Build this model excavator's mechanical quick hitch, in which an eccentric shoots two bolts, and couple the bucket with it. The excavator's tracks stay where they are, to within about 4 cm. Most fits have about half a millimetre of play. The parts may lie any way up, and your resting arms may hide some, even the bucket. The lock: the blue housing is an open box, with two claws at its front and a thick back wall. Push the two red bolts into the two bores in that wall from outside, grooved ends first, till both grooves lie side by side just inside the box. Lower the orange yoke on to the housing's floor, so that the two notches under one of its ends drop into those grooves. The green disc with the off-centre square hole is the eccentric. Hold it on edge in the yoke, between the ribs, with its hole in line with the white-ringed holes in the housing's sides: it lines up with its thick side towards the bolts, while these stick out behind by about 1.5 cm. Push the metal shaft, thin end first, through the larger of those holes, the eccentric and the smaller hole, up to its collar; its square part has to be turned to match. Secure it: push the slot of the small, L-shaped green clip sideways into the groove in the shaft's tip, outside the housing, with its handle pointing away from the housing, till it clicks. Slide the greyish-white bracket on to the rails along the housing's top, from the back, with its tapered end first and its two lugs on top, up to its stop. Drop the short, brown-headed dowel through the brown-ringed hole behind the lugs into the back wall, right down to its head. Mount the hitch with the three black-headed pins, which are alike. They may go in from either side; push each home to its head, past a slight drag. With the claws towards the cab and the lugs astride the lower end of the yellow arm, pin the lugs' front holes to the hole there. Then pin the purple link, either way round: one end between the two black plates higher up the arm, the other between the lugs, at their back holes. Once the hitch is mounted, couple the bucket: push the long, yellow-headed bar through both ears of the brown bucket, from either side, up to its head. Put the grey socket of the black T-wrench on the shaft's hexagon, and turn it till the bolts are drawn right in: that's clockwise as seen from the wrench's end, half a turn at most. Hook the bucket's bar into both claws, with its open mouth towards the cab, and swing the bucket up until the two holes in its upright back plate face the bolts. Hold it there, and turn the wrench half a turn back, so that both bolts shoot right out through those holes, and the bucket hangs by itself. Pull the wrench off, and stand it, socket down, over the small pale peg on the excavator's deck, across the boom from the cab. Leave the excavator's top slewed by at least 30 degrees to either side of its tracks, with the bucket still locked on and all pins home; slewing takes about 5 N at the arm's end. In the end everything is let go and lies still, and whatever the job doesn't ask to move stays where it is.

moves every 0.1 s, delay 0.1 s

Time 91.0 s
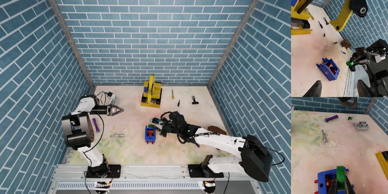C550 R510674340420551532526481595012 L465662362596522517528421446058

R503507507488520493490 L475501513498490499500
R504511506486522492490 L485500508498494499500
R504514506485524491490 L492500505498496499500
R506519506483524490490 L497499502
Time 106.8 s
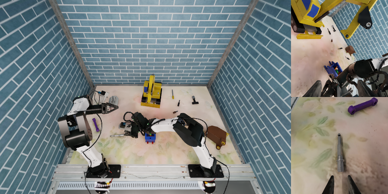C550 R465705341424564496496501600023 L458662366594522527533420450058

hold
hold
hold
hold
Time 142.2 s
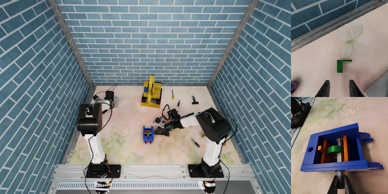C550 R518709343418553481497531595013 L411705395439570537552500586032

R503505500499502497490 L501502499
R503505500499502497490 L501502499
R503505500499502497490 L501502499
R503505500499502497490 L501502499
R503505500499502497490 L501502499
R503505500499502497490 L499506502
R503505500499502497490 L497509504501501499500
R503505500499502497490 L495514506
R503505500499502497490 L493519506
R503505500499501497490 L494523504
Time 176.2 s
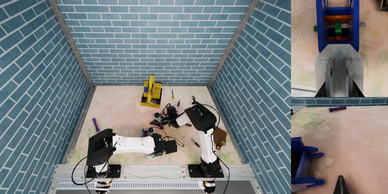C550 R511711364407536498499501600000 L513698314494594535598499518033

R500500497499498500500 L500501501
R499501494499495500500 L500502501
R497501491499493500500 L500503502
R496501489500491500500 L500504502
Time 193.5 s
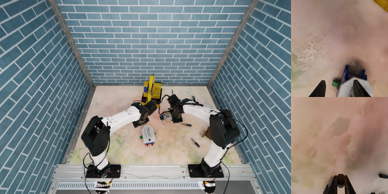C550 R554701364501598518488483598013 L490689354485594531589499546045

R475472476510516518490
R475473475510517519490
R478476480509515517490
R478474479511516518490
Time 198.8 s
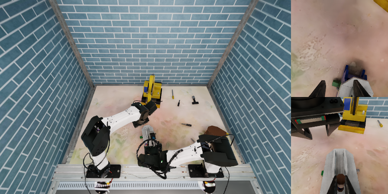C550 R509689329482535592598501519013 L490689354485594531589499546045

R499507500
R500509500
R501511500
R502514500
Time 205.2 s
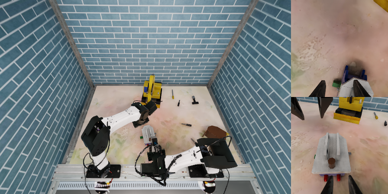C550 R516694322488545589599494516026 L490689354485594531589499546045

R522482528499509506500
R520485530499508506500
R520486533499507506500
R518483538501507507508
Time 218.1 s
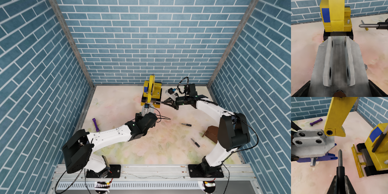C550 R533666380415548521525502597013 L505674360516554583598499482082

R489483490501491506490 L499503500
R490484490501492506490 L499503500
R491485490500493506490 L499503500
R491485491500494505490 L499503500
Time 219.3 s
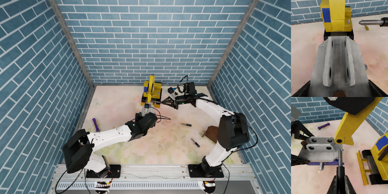C550 R530662377411544513516502599013 L505674360515554583598500482082

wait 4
R497500502 L501498502
R495499502 L501496505
R492499503 L502493510
R491499504 L503489513
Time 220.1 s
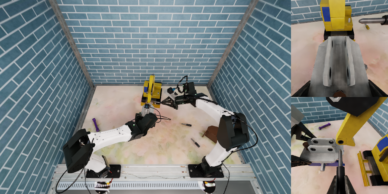C550 R530661377411544513515502599013 L505675360515554583598501482082

R494500506 L504486512
R496502507499503500490 L507483511500501497490
R498503508499503499490 L507483510500502497490
R498504508499503499490 L507485510499502497490
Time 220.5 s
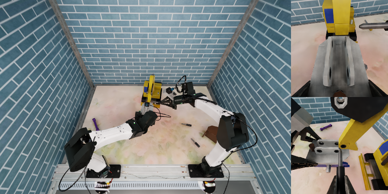C550 R527660376411543511513502599013 L504674363512554583599502484082

R499504507499503499490 L507487509500502497490
R500503507499503499490 L508484510501502496490
R500503507500503499490 L508481511502501496490
R500503507500503499490 L508481511502501495490
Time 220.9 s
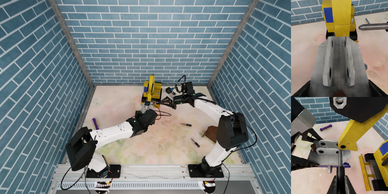C550 R527661376410543511514502599013 L504675365512556582598504483082

R500503506500503499490 L508480510502501495490
R500502504 L508479510503501494490
R500501502 L509479508503501494490
L509479508503501494490
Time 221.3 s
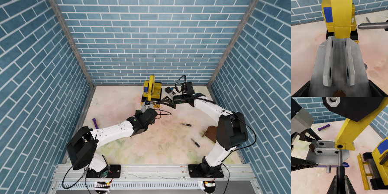C550 R527661378411544513516502599013 L504675366511557581598505483082

L509479508503501494490
L509479508503501494490
L509479508503501494490
L509480507503501493490
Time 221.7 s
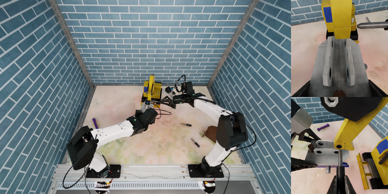C550 R527661378411544514517502599013 L504675366511558581598505483082

L508480507504501493490
L508481506505500494490
L507481506505500494490
L507482506505500494490
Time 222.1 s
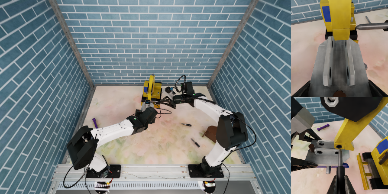C550 R527661378411544514517502599013 L504675366512559580598504482082

L507482506505500494490
L507483506506500494490
L506483505506499494490
L506483505505499495490
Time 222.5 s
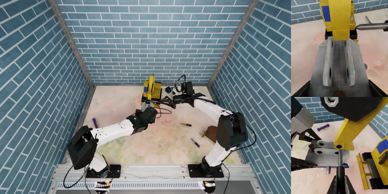C550 R527661378411544514517502599013 L504675366512559579598504482082

L506483505505499495490
L505484506505499495490
L505484506506499494490
L505485506506499494490
L506485506506499494490
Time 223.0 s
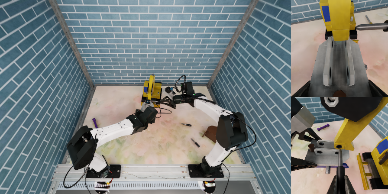C550 R527661378411544514517502599013 L504674366512560579598505482082

L505485506506499494490
L505485507506499494490
L505485507506499494490
L505486506506499494490
L506486506506499494490
L506486506506499494490
L505486507506499494490
L505486507505499494490
L507488506506499493490
L509491504507500493490
L509495503507500492490
L508497503507499492490
L508500502507499492490
L508500502507500492490
L508502501506500492490
L508505500505501493490
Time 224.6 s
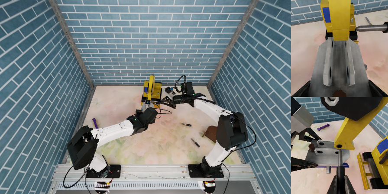C550 R527661378411544514517502599013 L504675366512558581598504482082

L507505500505501493490
L507505499504501494490
L507506499503501495490
L506506499503501495490
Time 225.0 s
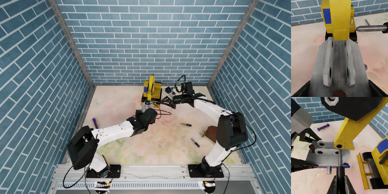C550 R527661378411544514517502599013 L504675366513556582598503483082

L506506499502501495490
L506505499502501495490
L506505499502501495490
L506505498502501495490
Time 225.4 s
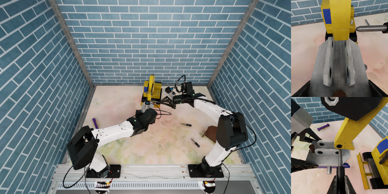C550 R527661378411544514517502599013 L504675366513555582598503483082

L506506498502501495490
L506505499502501496490
L506504499501501496490
L505503499500502497490
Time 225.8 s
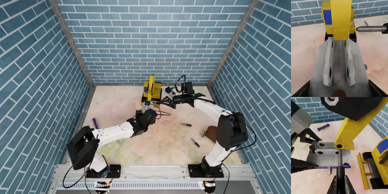C550 R527661378411544514517502599013 L505675366513553583599501484082

L505503499
L505503499
L504502499
L504502499
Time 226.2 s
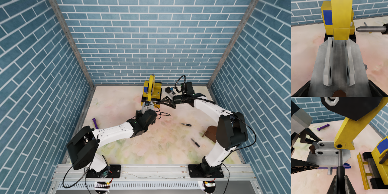C550 R527661378411544514517503599013 L505676366514553584599500484082

L504502499
L504502499
L504502499
L504502499
L502502499
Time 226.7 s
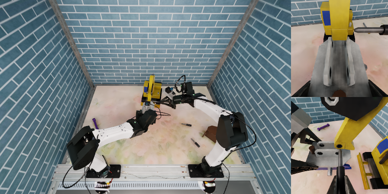C550 R527661378411544514517503599013 L506674367516551585599497483082

L498512498496501504490
L497519496494501507490
L497519496495501507490
L497519496495501507490
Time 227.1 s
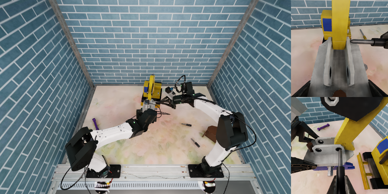C550 R527661378411544514517503599013 L507671367518547586598494483082

L496513498494501507490
L495508499494500508490
L496501501494500507490
L497493503496499505490
L498492504498499503490
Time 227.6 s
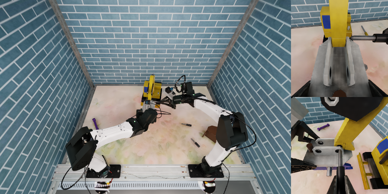C550 R527661378411544514517503599013 L506672367516552584598498483082

L499494504
L498498503
L498499503
L498499503
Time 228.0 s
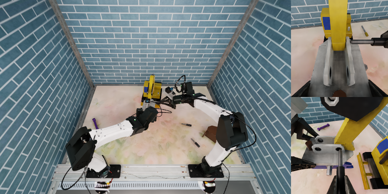C550 R527661378411544514517503599013 L507670367515552584599498483082

L498499503
L498499503
L499500503
hold
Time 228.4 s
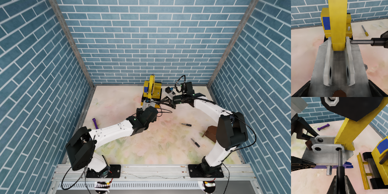C550 R527661378411544514516503599013 L506669367515553584599499483082

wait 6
R499500500
R498500500
R497500501
R496500501
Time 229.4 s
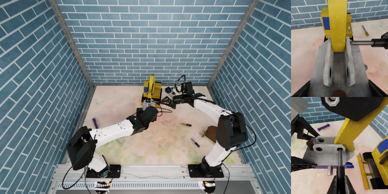C550 R527661378411544513516503599013 L507669367515553583599500483082

R494500502
R493500503
R492500504
R490500505
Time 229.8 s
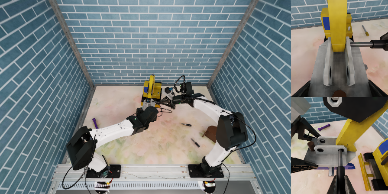C550 R526661377411544513516503599013 L507670367515553583599500483082

R489500505
R488500505
R489500504
R489499503
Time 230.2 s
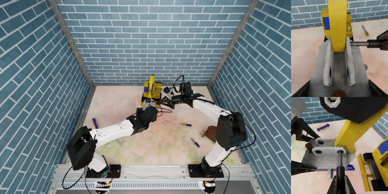C550 R524662378412545514517502599013 L507670367515553583599500483082

R492499503
R493499503
R493499503
R493499502
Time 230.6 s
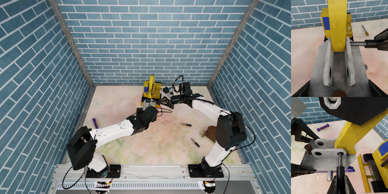C550 R523662378412545514517502599013 L507670367515553583599500483082

R495499502
R498499502
R499499501
hold
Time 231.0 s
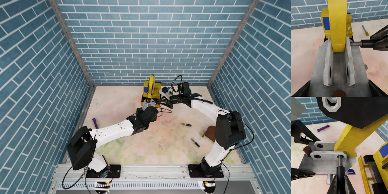C550 R522662378411544514516502599013 L507670367515553583599500483082

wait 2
R499499501
R497499501
R495499502
R493499502500500499490
R492499502
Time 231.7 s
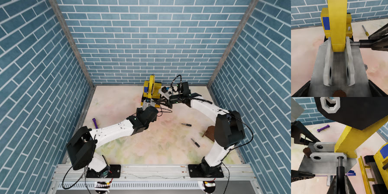C550 R521662379411544513516503599013 L507670367515553583599500483082

R492499502
R493499502
R492499502
R491499502
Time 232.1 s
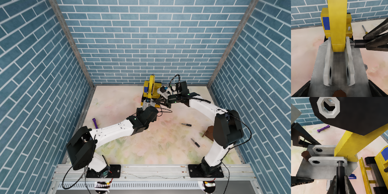C550 R519662379411545513516504599013 L507670367515553583599500483082

R491499502501500498490
R492499502
R493499502
R496499501
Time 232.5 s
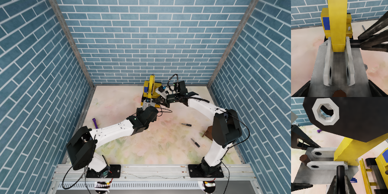C550 R517662379412546512516504599013 L507669367515553584599499483082

R496499501
R496499501
R496499501
R496499501
R496499501
R496499501
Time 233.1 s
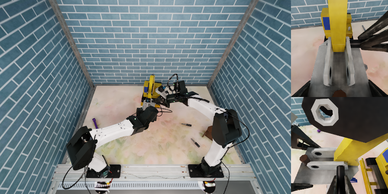C550 R517661379412546512516504599013 L507669367515553584599499483082

R497499501
R497499501
R497499501
R498499501
R497499501
R498499501
R498499501
R498499501
R498499501
R498499501
R498499501
R496499501 L501500498
R495499501500500500490 L501499497
R495499501 L500500497
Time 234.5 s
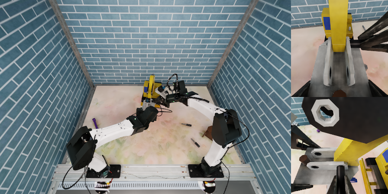C550 R517661379412546512516504599013 L506669367514553584599499484082

R496499501 L499501498500502501490
R496499501 L499502500
R496499501 L499503501
R496499501 L500502501
R496499501 L500501502
R496499501 L501500501
R496499501 L502499500
R496499501 L502500499
R496499501 L502500499
R496499501 L502500499
R496499501 L502500499
R496499501
R496499501 L502500499
R496499501 L502500499
R496499501 L502500499
R496499501 L502500499
R496499501 L502500499
R496499501 L502500499
R496499501 L502500499
R496499501
R496499501 L502500499
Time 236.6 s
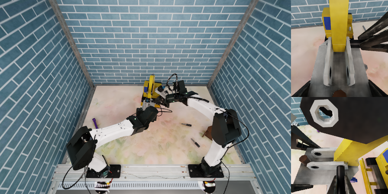C550 R516662379413547512516504599013 L506669367514553584599499484082

R496499501 L502500499
R496499501 L502500499500502501514
R496499501 L502500499500502501511
R496499501 L501501499500502501509
L498508495497502503500
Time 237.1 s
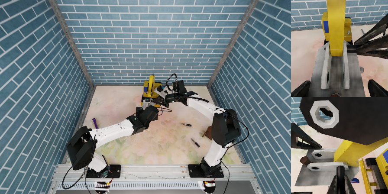C550 R516661379413547513516504599013 L507667369515550585599497484092

L498509494496502503500
L498509494496502503500
R502500499 L493505489495501504500
R506501498499499500490 L489501483493500506500
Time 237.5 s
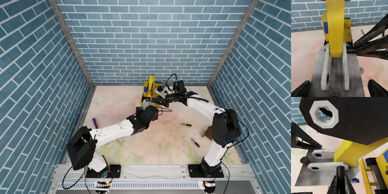C550 R516661380413547513516504599013 L507667369515550585599498484092

R506500498499499500524 L482494474491499506500
R507500499500499500524 L478489469490497506500
R507500499499499500519 L467495465487495505500
R511502500 L458502464484493506500
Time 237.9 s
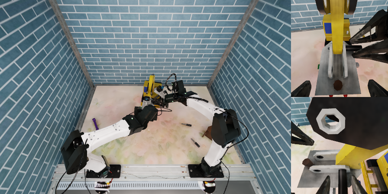C550 R514661379412547512515504599036 L505660363517552584598497482092

R512503500 L454510465482492506500
R517505499 L451513466481492506500
R522505498 L450514467480491505500
R526506496498500499500 L448514468480491505500
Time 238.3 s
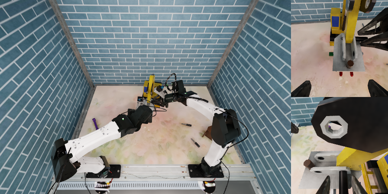C550 R514660379412546511514503599036 L496656355515561578599494486092

R534509493497501497500 L445515471479491504460
R544511491496503496500 L444517473478492503460
R545510489496504495500 L449518476479493503461
R548511482495507493500 L453521481479494502482
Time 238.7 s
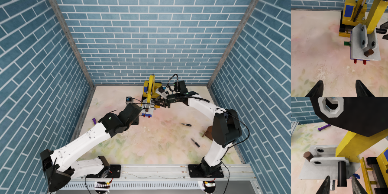C550 R519663378413548511515504599036 L481655349511570570599490494049

R549514477494509491500 L455524485479495502490
R550519475493511490500 L456526487480495503500
R552523475492513487500 L458528490481496503500
R552527474491514486500 L460531492482497502500
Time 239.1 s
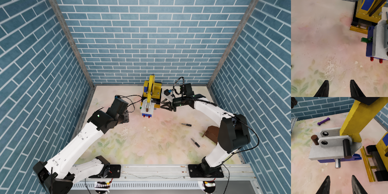C550 R529665373416552514521507598036 L468657349508578562599486505035

R552530472491515485500 L459534495482496502500
R544525477492512487500 L471533492483498503500
R544525476492512487500 L474536493483498503500
R545526475491513487500 L471540495481497502500
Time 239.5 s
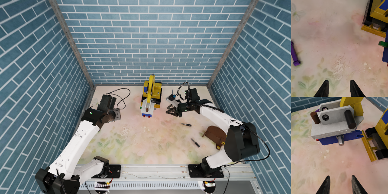C550 R538670367423561519531509595036 L456661352506583556598485512035

R551530468490514485500 L464545498480494502500
R544525472491512487500 L470539496483496502500
R544525472491512487500 L474539496483497501500
R544527470490513487500 L473539496483496500500
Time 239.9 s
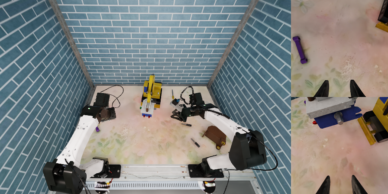C550 R547675361432569523541510591036 L446668354501588547597488520035

R549531465489514486500 L467544498482493500500
R542526469490512488500 L474539495483494500500
R542526468490512488500 L475540493483495499500
R543527466489512487500 L474540492482495498500
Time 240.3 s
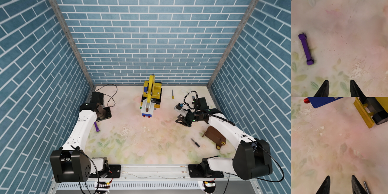C550 R555680355440576526550510586036 L437676358499592539596490528035

R547530462488513486500 L469544493481493498500
R539525467489511488500 L477537491483494498500
R539526465489511488500 L478534491484495498500
R540528463489511488500 L476533491484494498500
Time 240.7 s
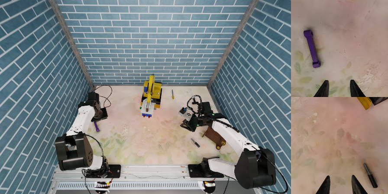C550 R564685349450582527559509581036 L428685359498596528593492535035

R545531458488513487500 L469538492482493497500
R537526464490510489500 L478532490484494498500
R537526463489510489500 L479530488484495497500
R538527461489510488500 L478529486484495497500
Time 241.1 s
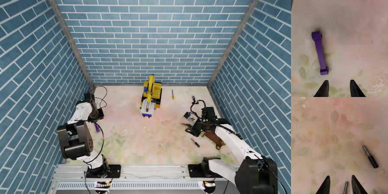C550 R573690342460587528567507574036 L419694361497598519591494541035

R543530457488512487500 L472533486482493497500
R533525462489508489500 L481529483483494497500
R530524464489507490500 L490523481485496497500
R527523465489507491500 L496516481488498497500
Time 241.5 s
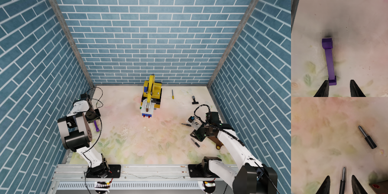C550 R581695337470591527575504567036 L412700363498599512589496546035

R528523464489508491500 L495514481488497498500
R525520465490507492500 L495516480487497497500
R521518467490505493500 L497516480487497497500
R518517469490505494500 L498515479487497497500
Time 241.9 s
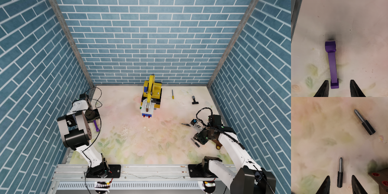C550 R587699333478594526579501561036 L409701363498599511588496547035

R514516472490503496500 L500513479488498497500
R512515473491503497500 L502512479488498498500
R512515473491504497500 L503512479488498498500
R512516471491504497500 L503512479488498498500
